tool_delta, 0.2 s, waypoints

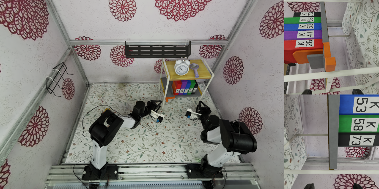R 402 721 508, -2 0 100, 0 -100 0, 48. L 120 718 508, 83 13 55, -10 99 -8, 45. Camera 880, 0 77 64, 100 0 0

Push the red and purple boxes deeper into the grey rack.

done
